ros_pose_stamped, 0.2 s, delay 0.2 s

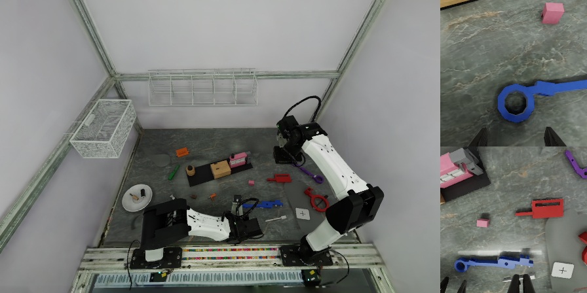R 326 -223 230, 23 -1 -97, -2 -100 1, 4. L 167 -32 46, 69 -15 -71, -14 -99 7, 52. Camera -114 58 871, 64 -2 -77, -2 -100 1
right_pose: {position: {x: 0.3259, y: -0.2227, z: 0.2303}, orientation: {x: 0.993, y: -0.008, z: 0.114, w: 0.003}}
right_gripper: {position: 0.0037}
left_pose: {position: {x: 0.1674, y: -0.0318, z: 0.0455}, orientation: {x: 0.923, y: -0.054, z: 0.376, w: 0.058}}
left_gripper: {position: 0.0525}

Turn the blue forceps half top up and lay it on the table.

right_pose: {position: {x: 0.3259, y: -0.2227, z: 0.2301}, orientation: {x: 0.993, y: -0.008, z: 0.114, w: 0.004}}
right_gripper: {position: 0.0039}
left_pose: {position: {x: 0.1864, y: -0.0389, z: 0.0303}, orientation: {x: 0.921, y: -0.053, z: 0.380, w: 0.068}}
left_gripper: {position: 0.0526}
